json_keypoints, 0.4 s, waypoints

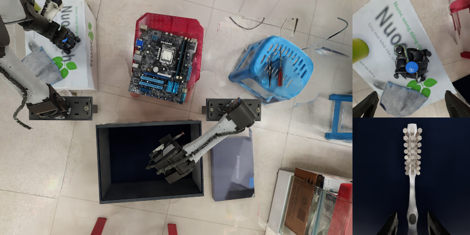R -186 -95 24, -1 2 -100, 85 53 0, 40. L 301 373 371, 12 -8 -99, -48 -88 1, 92. Camera -6 1 1354, -3 -11 -99, 1 -99 11
{"right": {"points": [-184.8, -97.2, 143.9, -211.2, -110.6, 23.8, -160.5, -79.3, 24.0]}, "left": {"points": [286.8, 382.8, 489.9, 274.6, 324.0, 371.9, 328.2, 422.3, 370.6]}}

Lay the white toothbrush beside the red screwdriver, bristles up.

{"right": {"points": [-180.0, -103.6, 140.0, -204.6, -119.7, 19.9, -153.7, -88.1, 20.2]}, "left": {"points": [286.5, 382.9, 493.9, 273.0, 323.2, 376.1, 327.2, 422.6, 374.0]}}
